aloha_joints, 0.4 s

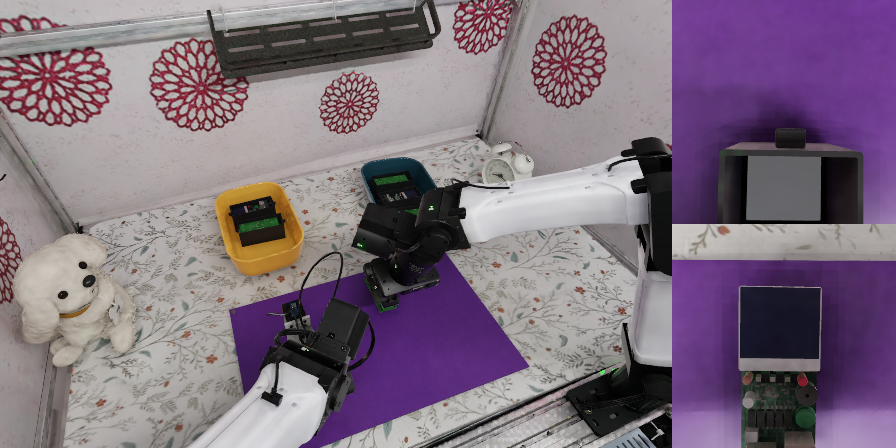R joints 52 110 84 -49 16 51, 294 -13 69, 36 -1 -93, -2 -100 0, 68. L joints -46 65 30 -32 -18 -41, 197 179 38, 47 -3 -88, -3 -100 2, 54. Camera -80 239 651, 67 -25 -69, -36 -93 0
[-0.805, 1.130, 0.530, -0.560, -0.310, -0.715, 0.58, 0.906, 1.927, 1.461, -0.853, 0.280, 0.885, 0.73]

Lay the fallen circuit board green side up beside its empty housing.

[-0.809, 1.129, 0.542, -0.604, -0.326, -0.715, 0.59, 0.905, 1.925, 1.466, -0.852, 0.278, 0.884, 0.73]
